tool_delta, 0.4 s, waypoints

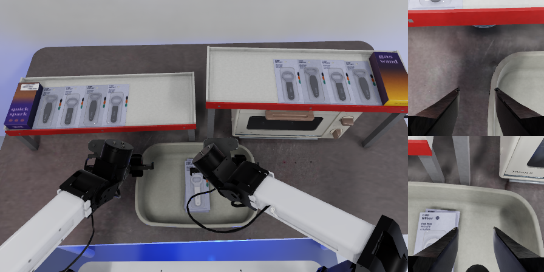R 52 726 323, -3 76 64, 100 -1 5, 35. L -213 736 331, -2 76 65, 100 1 2, 36. Camera 873, 0 88 48, 100 0 0

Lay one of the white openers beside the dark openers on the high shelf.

R418428533499502500501 L437517498500502499501
